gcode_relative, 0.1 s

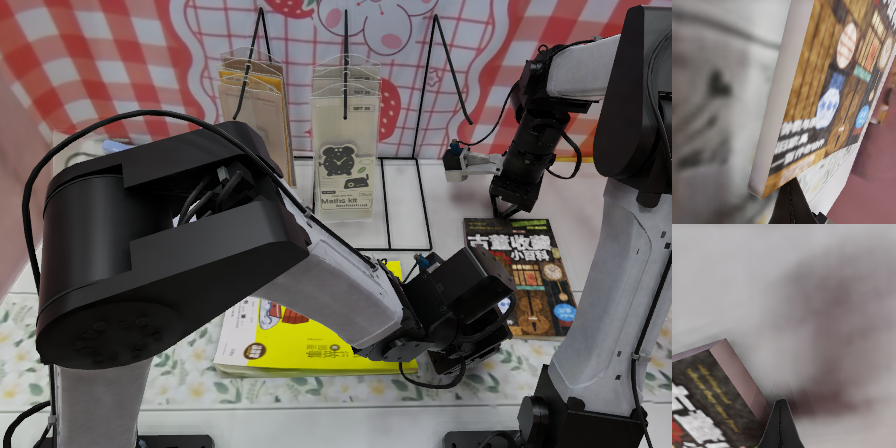R 365 -286 13, -9 4 -99, 88 -47 -10, 0. L 147 -220 12, 16 -70 -69, 17 -67 72, 0. Camera -81 0 551, 62 -2 -78, -2 -100 1

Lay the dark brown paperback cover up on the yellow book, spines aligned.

T1 G91 G1 X-0.8 Y-5.0 Z-0.1 A0.5 B0.6 C-1.5 S0.0
T2 G91 G1 X2.1 Y2.9 Z0.1 A0.1 B-0.1 C1.6 S0.0
